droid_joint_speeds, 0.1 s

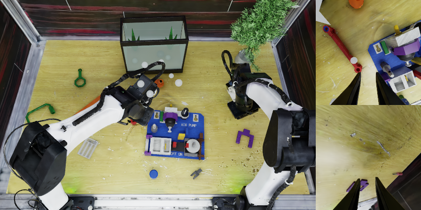R joints 0 111 75 -56 18 -19, 337 -353 46, -4 -32 -95, 34 -90 29, 33. L joints -41 107 79 -46 -2 -10, 317 45 82, 23 -15 -96, -50 -87 1, 31. Camera 4 -5 857, 42 -1 -91, 0 -100 1

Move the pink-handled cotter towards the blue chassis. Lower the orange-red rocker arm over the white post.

[-0.18, -0.07, -0.25, 0.34, 0.26, 1.00, 0.63, 0.26, 0.53, 0.66, -0.64, 0.05, -0.71, 0.65]
